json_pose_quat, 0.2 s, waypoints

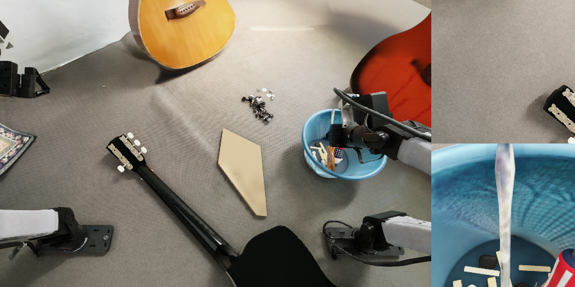R 293 -356 95, 54 -1 -84, -2 -100 0, 31. L 277 446 313, 48 1 -88, -1 -100 -2, 92. Camera -84 5 707, 49 1 -87, 1 -100 0
{"right": {"position": [0.293, -0.356, 0.095], "rotation": [0.003, 0.960, -0.009, 0.280], "gripper": 0.031}, "left": {"position": [0.277, 0.446, 0.313], "rotation": [0.008, -0.969, 0.006, -0.245], "gripper": 0.092}}

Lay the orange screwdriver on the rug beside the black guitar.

{"right": {"position": [0.295, -0.357, 0.084], "rotation": [0.004, 0.964, -0.004, 0.266], "gripper": 0.030}}
